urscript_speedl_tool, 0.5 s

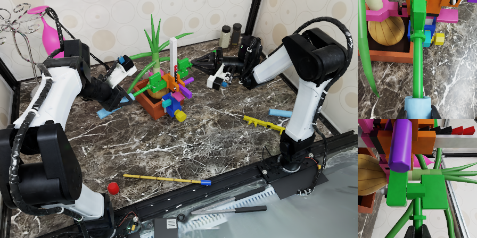R 56 535 676, -100 -1 5, 1 -100 -2, 9. L -161 532 503, 50 76 41, 66 -3 -75, 23. Camera 730, 0 78 62, 100 0 0

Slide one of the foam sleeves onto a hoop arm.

speedl(in_tool([0.000, -0.001, 0.000, 0.00, 0.00, 0.00]), a=5) # right
rq_move(255) # right
speedl(in_tool([0.019, 0.000, 0.017, 0.00, 0.00, 0.00]), a=5) # left
rq_move(255) # left
